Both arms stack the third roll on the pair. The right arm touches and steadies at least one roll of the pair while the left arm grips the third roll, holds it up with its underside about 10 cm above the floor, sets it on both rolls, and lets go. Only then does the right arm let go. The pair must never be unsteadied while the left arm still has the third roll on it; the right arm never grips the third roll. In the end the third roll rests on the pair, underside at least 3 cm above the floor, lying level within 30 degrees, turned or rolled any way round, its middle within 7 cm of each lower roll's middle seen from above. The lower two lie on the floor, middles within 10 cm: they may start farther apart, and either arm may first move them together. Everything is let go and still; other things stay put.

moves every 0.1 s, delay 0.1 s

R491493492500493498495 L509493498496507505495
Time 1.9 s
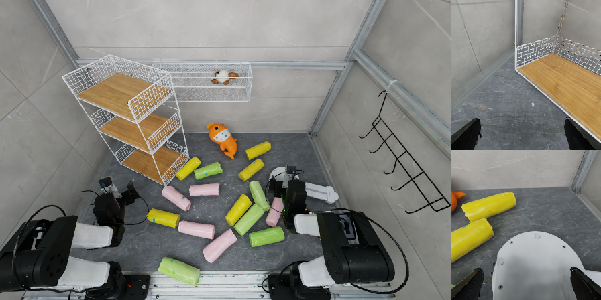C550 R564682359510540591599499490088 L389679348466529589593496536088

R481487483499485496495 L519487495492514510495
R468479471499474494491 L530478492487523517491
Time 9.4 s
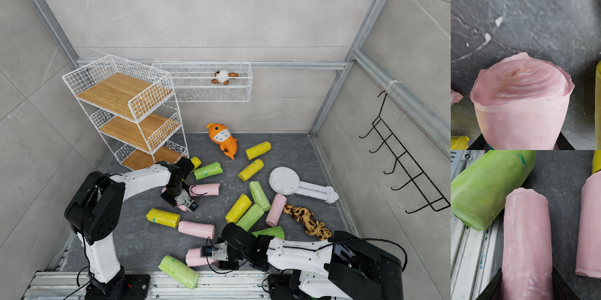C550 R489697284432574501494493600043 L446700343484598508442498419046

R500500513505506500500 L500499500500500500495
R500500510505504500500 L500499500500500500495
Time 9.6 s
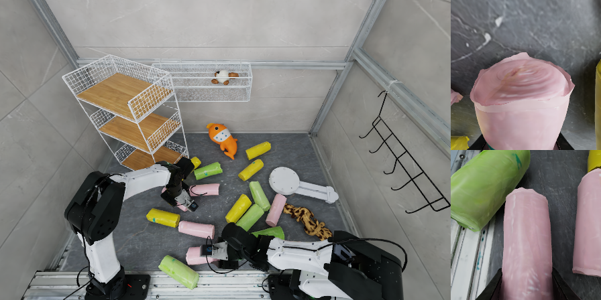C550 R489697285432574504497492600043 L446700342484598508442498419045

R500500508504503500500 L500499500500500500495
R500500504 L500499500500500500506
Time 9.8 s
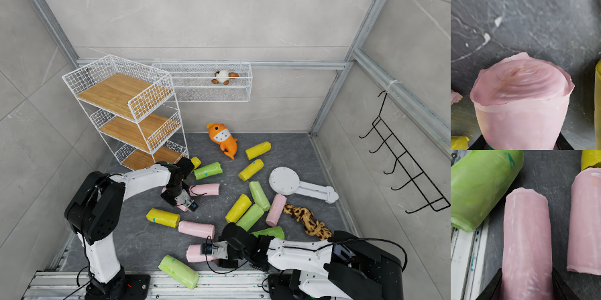C550 R489697286433573507499490599043 L446700342484598508442497419045

hold
hold
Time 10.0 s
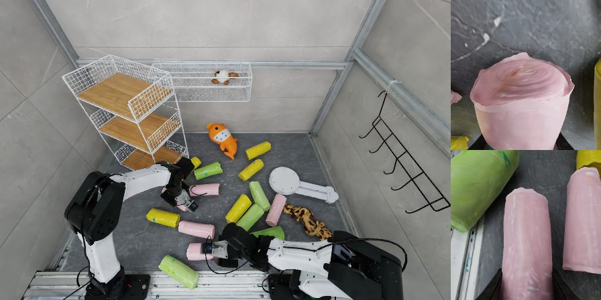C550 R489697287433573509501488599043 L446700342484598508442497419045

hold
hold
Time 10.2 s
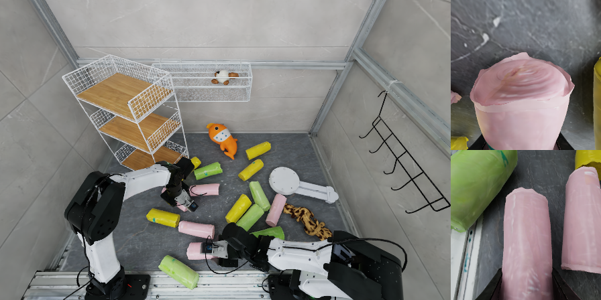C550 R489697287433573510501488599043 L446700342484598508442497419045

hold
L501489501
L500479501
L501462502
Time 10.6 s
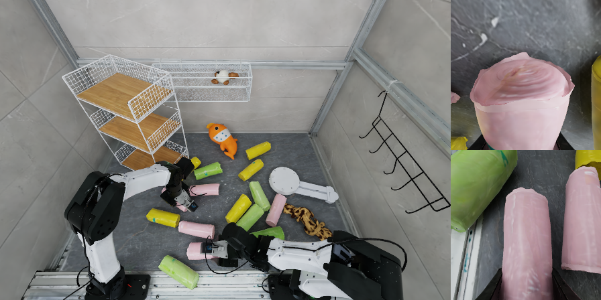C550 R489697287433573510501488599043 L445699342484598507442496419045

L502447503
L506448496502490499500
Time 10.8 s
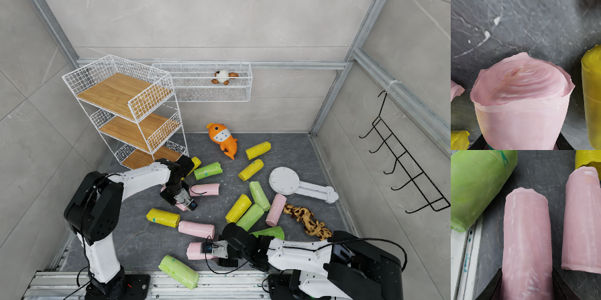C550 R489697287433573510501488599043 L446695342483598506442495419045

L509456487502479499500
L511472476500466500500
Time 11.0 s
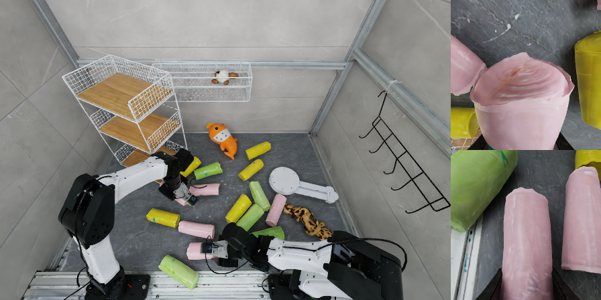C550 R489697287433573510501488599043 L446687344484598508445498416045

L513481470499458500500
L516483469500452500500
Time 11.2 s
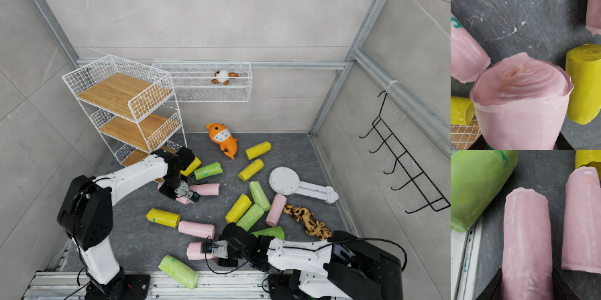C550 R489697287433573510501488599043 L448684340482598505459497409045

L518484469501449500500
L520485467501447499500
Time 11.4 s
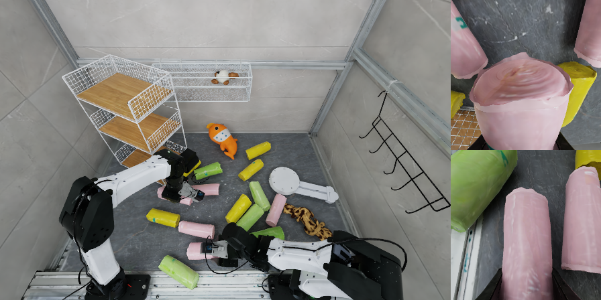C550 R489697287433573510501488599043 L450682336481598501480497402045

L522486464501446499500
L524487461501445498500
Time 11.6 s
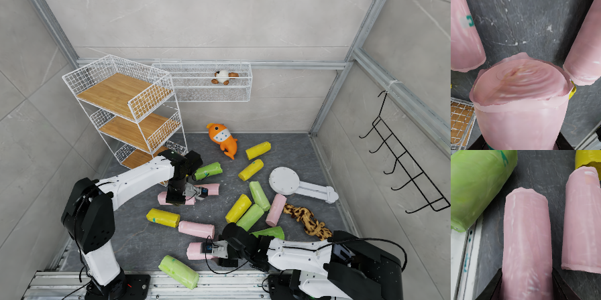C550 R489697287433573510501488599043 L453680331480598497504497400045

L526487460501445498500
L527486459502444498500
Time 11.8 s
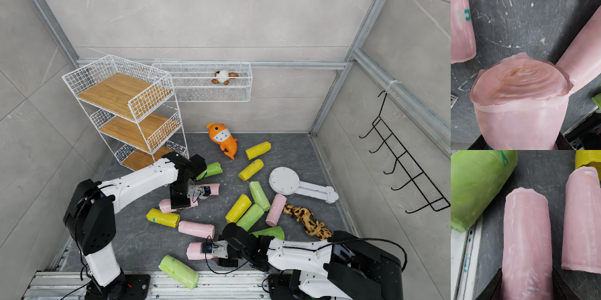C550 R489697287433573510501488599043 L456680326481598492528498404045

L528485458502444498500
L527486457502444498500
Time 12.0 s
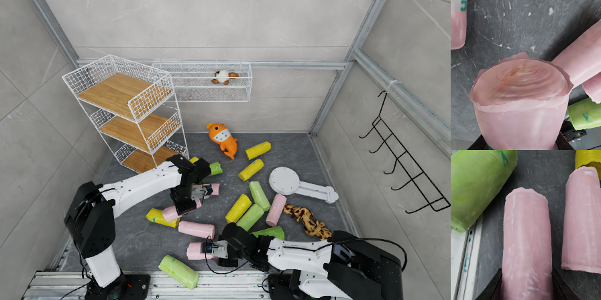C550 R489697287433573510501488599043 L460678320483598489551499414045

L527489456501444498500
L524492457500446499500
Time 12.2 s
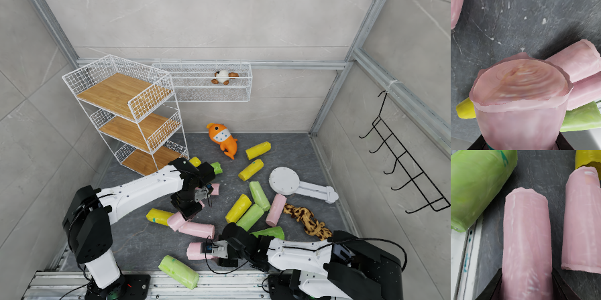C550 R489697287433573510501488599043 L465677314487598487571500430045

L523494459499448499500
L519495467499457499500
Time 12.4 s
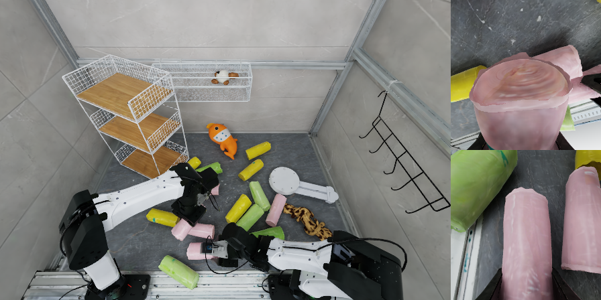C550 R489697287433573510501488599043 L468676308491598484586500449045

L516496475500464499500
L511496486501476498500
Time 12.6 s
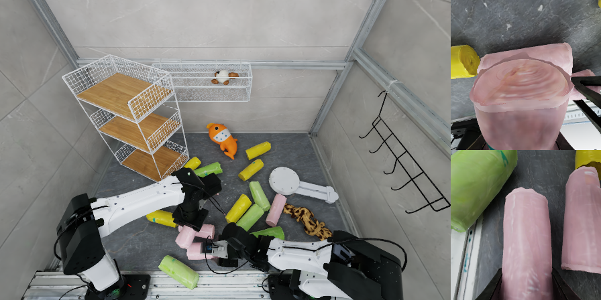C550 R489697287433573510501488599043 L471675303493598482594501467045

L508497492501485498500
L505498496501492498500
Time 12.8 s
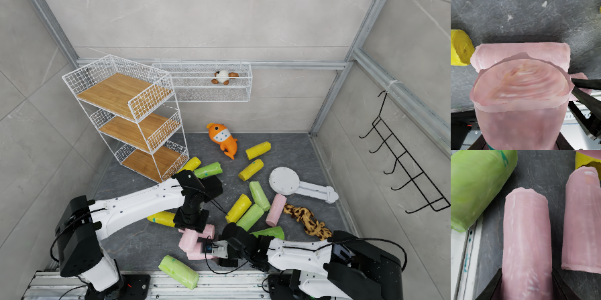C550 R489697287433573510501488599043 L472675301495598481598501479045

L504498497501496498500
L503498497501498498500
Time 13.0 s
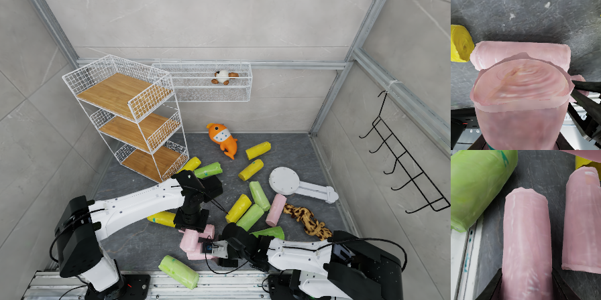C550 R489697287433573510501488599043 L472675301496598481598501482045

L503498497
L503498497
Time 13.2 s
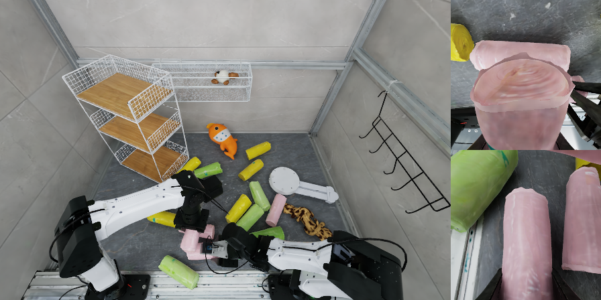C550 R489697287433573510501488599043 L472675301496598482599501484045

L502499498
hold
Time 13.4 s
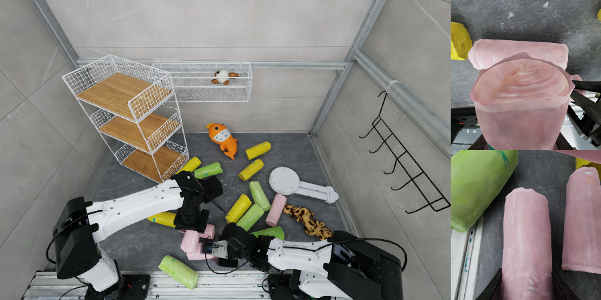C550 R489697287433573510501488599043 L473674300497598482599500484045

hold
hold
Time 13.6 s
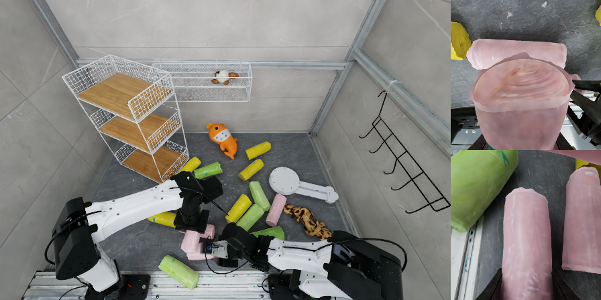C550 R489697287433573510501488599043 L473674300498598482599499484045

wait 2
L500511500503500499500
L500523500506500499500
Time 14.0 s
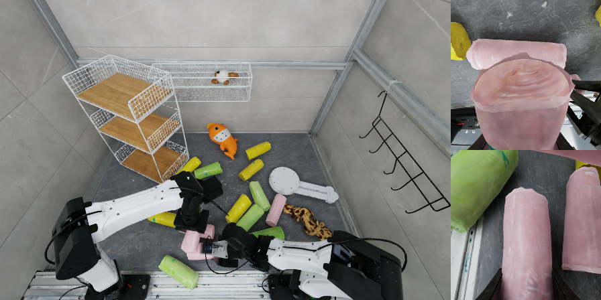C550 R489697287433573510501488599043 L473675300498598482599499484045

L500530501505500499500
L504531505505500499500
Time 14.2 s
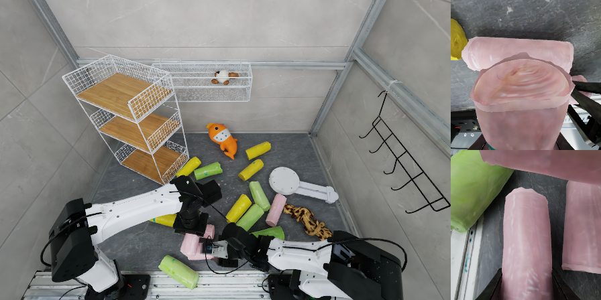C550 R489697287433573510501488599043 L472679298497598482599500484045

L506525510505500498500
L506522510504500499500
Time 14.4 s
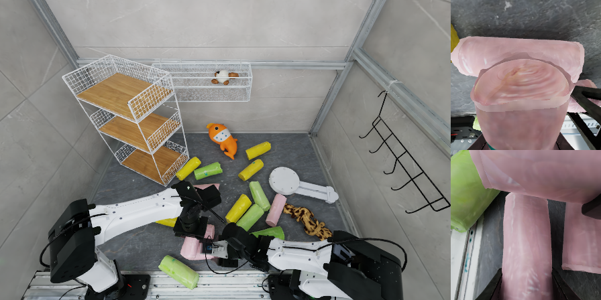C550 R489697287433573510501488599043 L472683298498599484599499484045

L504518508503500500500
L503516506
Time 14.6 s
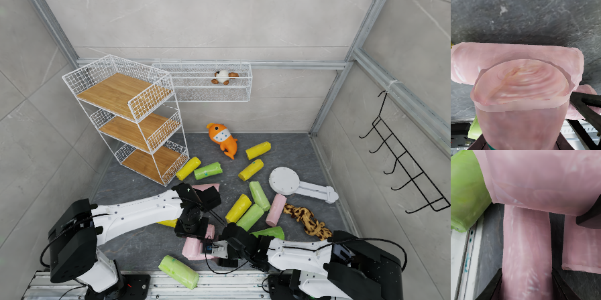C550 R489697287433573510501488599043 L473685298500599485599497484045

L501514505
L499511504501500503500
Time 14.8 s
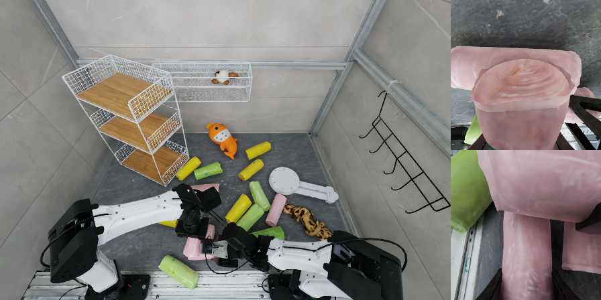C550 R489697287433573510501488599043 L473686299501599486599496484045

L499510504501500503500
L498509503501500503500
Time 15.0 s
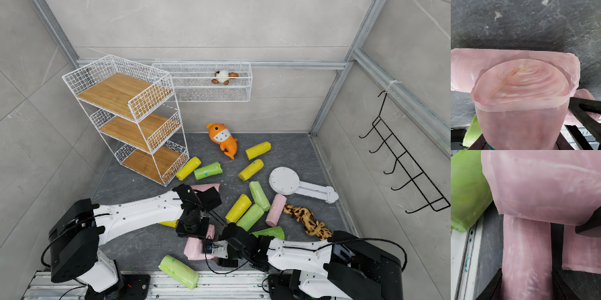C550 R489697287433573510501488599043 L474686299502599486599496484045

L497509503501500504500
L497508503500500504500
